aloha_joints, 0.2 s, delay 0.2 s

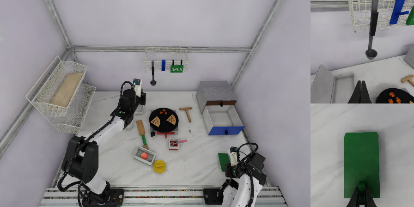R joints -43 32 20 -59 -15 -35, 126 -355 46, 41 -1 -91, -9 -100 -2, 9. L joints -22 93 68 14 -6 -2, 485 123 287, 94 -27 -20, -28 -96 0, 0. Camera -126 54 890, 65 -1 -76, 0 -100 1
[-0.385, 1.620, 1.182, 0.236, -0.107, -0.027, 0.00, -0.752, 0.566, 0.355, -1.038, -0.270, -0.603, 0.10]

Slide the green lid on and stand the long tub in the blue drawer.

[-0.387, 1.621, 1.151, 0.246, -0.080, -0.009, 0.00, -0.750, 0.547, 0.367, -1.007, -0.301, -0.613, 0.01]
